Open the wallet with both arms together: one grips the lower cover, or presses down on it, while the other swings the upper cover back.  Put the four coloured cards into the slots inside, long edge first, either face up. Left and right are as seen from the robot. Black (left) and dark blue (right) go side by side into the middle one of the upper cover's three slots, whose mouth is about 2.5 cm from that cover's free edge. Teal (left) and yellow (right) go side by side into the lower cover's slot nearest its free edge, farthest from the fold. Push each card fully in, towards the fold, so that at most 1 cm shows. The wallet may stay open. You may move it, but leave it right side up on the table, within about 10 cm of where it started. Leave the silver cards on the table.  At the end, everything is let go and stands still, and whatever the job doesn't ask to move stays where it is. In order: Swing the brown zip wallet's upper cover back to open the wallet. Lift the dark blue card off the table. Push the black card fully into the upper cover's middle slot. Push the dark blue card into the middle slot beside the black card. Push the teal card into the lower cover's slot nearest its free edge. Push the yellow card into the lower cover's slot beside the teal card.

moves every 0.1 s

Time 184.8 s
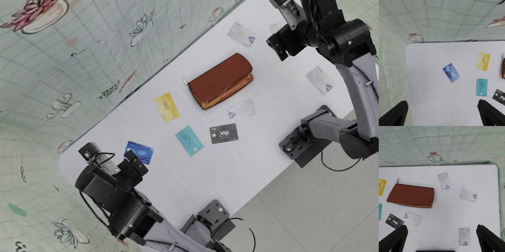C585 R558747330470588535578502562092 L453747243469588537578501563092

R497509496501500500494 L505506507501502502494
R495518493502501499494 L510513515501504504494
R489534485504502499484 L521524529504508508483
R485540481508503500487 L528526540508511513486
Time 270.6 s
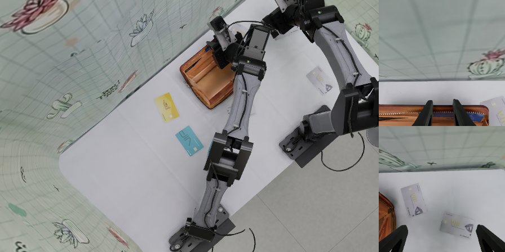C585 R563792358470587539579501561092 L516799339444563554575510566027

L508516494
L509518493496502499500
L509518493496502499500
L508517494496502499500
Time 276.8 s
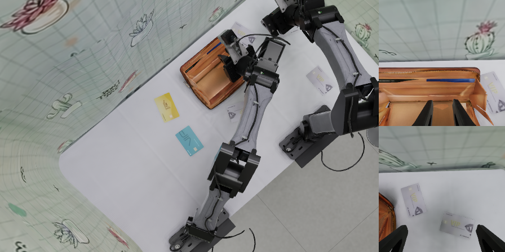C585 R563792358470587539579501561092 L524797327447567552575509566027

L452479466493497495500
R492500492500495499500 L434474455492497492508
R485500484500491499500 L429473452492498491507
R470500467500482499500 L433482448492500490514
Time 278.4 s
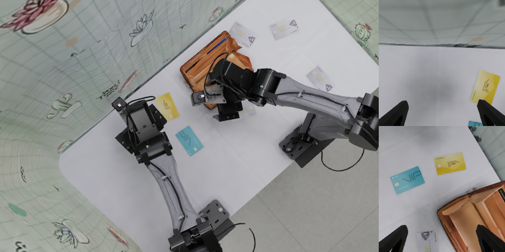C585 R514792287452587490476498597092 L461794274465588531573505568091

R463497420499464501500 L503493508507503499500
R469509435499470502500 L502493508507502500500
R476523448499476503500 L502493507507502500500
R486542471499485503500 L502494506506501500500
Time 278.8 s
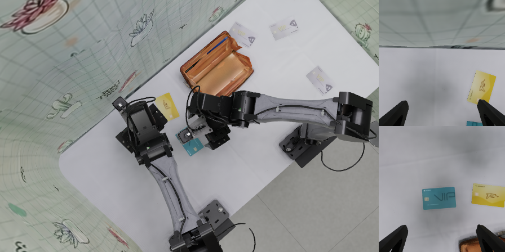C585 R505797267457587476449499586092 L461793275466587534574503567091

R491554484499491503500 L501496505504501500500
R495552492499495503500 L500499503
R492542494499496504500
R489526495499497506500
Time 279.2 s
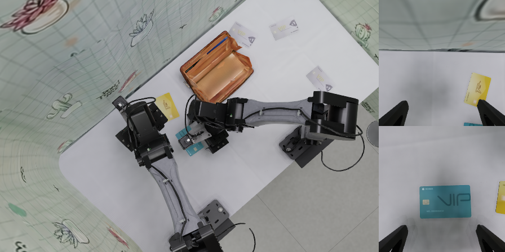C585 R506814266460588474446500584092 L461792277466586537575501567091

R489518495499497506500
R493511494499497505500
R496506494499496504500
R498504494499496502500
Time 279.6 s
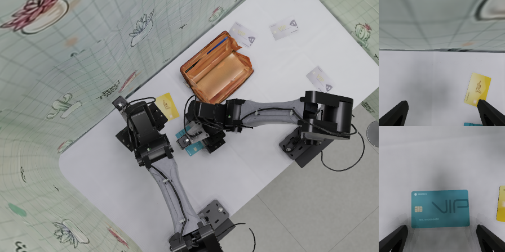C585 R503817266457587475446497584092 L461792277466586537575500567091

R500503493499497501500
R501504493498497500500
R502504493498497500500
R502505494498497500500
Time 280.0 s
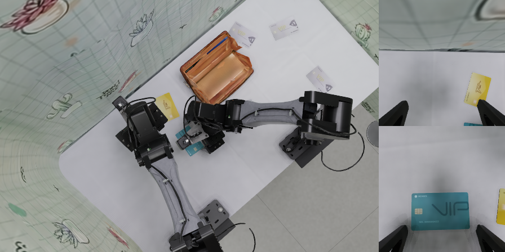C585 R503817265456586474445497584092 L461792277466586537575500567091

R503503495
R501502497
hold
hold
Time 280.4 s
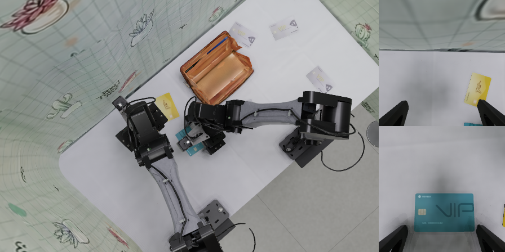C585 R504818264457586472444498583092 L461792277466586537575501567091

hold
hold
R500503503500500498500
R500505505500499496500
R500504505500499497500
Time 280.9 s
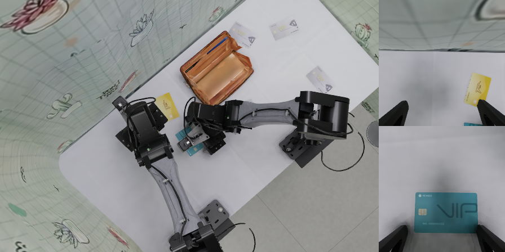C585 R504819264458586471442499582092 L461792277466586537575501567091

R498499505
R499498504
R499497504
R499497504
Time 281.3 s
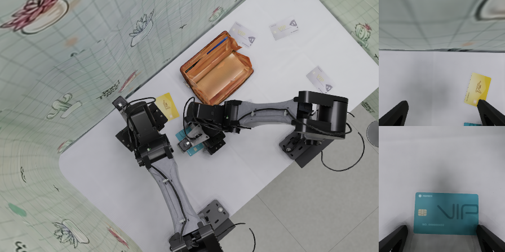C585 R504820264459586471441499581092 L461792277466586537575501567091

R499497504
R499498504
R499498503
R500498502
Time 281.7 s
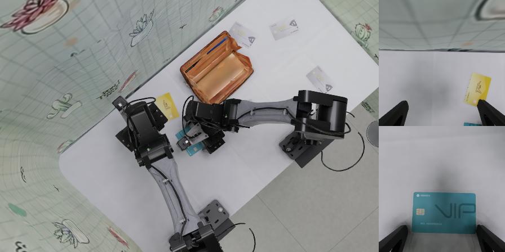C585 R504819265459587471442500581092 L461792277466586537575501567091

hold
hold
R499499501
R499498503500501500500
R499498503
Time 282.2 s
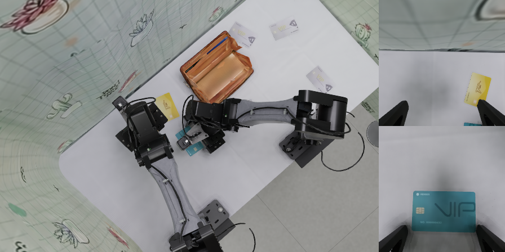C585 R504819265460587471442500582092 L461792277466586537575501567091

R499499502
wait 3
R501503499
R501505499
R501507499
R501510499
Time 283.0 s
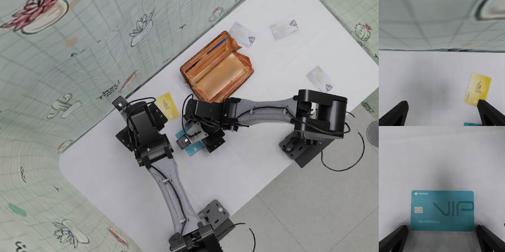C585 R504820265460587471443501582092 L461792277466586537575501567091

R501509500
R500507500
R501506499
R501506499
